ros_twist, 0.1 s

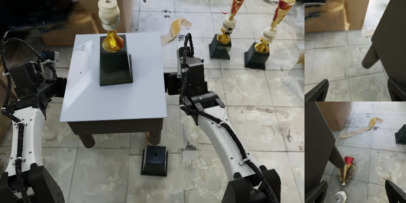R 509 -79 250, 82 19 -54, 17 -98 -8, 92. L 501 297 245, 82 -24 -52, -19 -97 15, 92. Camera -5 4 910, 53 0 -85, 0 -100 0

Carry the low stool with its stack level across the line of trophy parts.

right_twist: {linear: {x: 0.003, y: -0.130, z: 0.000}, angular: {x: -0.01, y: -0.03, z: -0.05}}
right_gripper: {position: 0.094}
left_twist: {linear: {x: 0.002, y: -0.119, z: 0.014}, angular: {x: 0.01, y: -0.03, z: -0.02}}
left_gripper: {position: 0.094}
